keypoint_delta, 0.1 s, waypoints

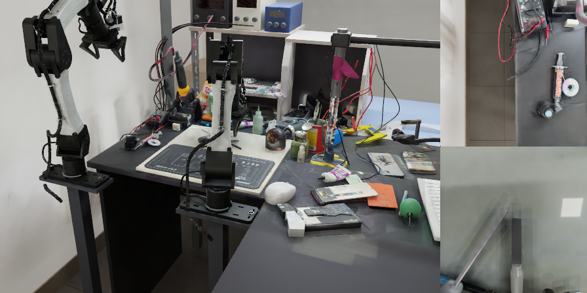R 38 581 1421, 1 100 1, 92 -1 -40, 31. L -359 317 1428, 17 89 43, 92 1 -39, 94. Camera 619, 0 41 91, 100 0 0

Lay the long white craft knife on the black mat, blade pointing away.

R499514499496499507504500504 L500500500
